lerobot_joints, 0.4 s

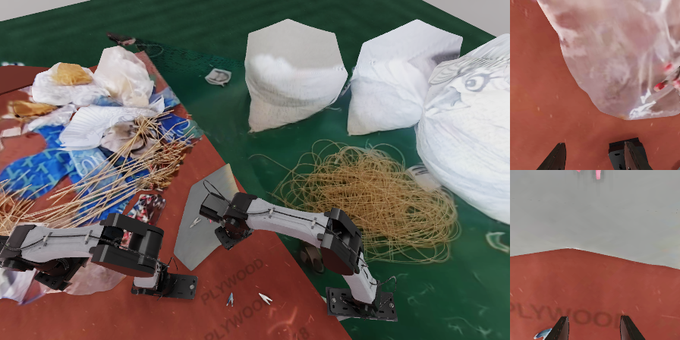R joints 71 122 104 -65 0 30, 142 108 101, 4 13 -99, 66 -75 -7, 41. L joints 92 74 60 -70 -1 20, -10 533 140, -1 9 -100, 95 -31 -4, 48. Camera -147 28 940, 56 3 -83, 8 -100 2
{"right_j1.pos": 71.1, "right_j2.pos": 121.5, "right_j3.pos": 104.0, "right_j4.pos": -64.8, "right_j5.pos": -0.1, "right_j6.pos": 30.3, "right_grip.pos": 45, "left_j1.pos": 92.1, "left_j2.pos": 74.3, "left_j3.pos": 59.5, "left_j4.pos": -70.0, "left_j5.pos": -0.6, "left_j6.pos": 20.4, "left_grip.pos": 53}

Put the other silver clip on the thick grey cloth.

{"right_j1.pos": 83.9, "right_j2.pos": 102.5, "right_j3.pos": 77.1, "right_j4.pos": -63.2, "right_j5.pos": 0.3, "right_j6.pos": 29.7, "right_grip.pos": 55, "left_j1.pos": 95.7, "left_j2.pos": 74.4, "left_j3.pos": 59.3, "left_j4.pos": -67.9, "left_j5.pos": -0.8, "left_j6.pos": 19.5, "left_grip.pos": 54}
